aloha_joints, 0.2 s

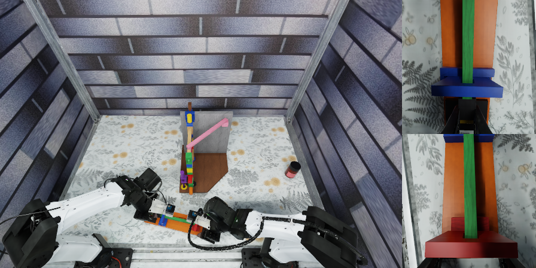R joints 61 70 20 -5 -8 -14, 110 -56 14, 14 56 -82, 97 -23 0, 66. L joints -40 77 42 -47 12 62, 152 130 42, -4 -25 -97, -98 22 -2, 17. Camera -122 -53 875, 64 0 -77, 0 -100 0
[-0.695, 1.338, 0.729, -0.817, 0.218, 1.082, 0.18, 1.062, 1.229, 0.353, -0.091, -0.146, -0.237, 0.70]

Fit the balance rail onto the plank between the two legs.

[-0.716, 1.350, 0.734, -0.814, 0.219, 1.059, 0.00, 1.059, 1.241, 0.335, -0.121, -0.140, -0.234, 0.26]
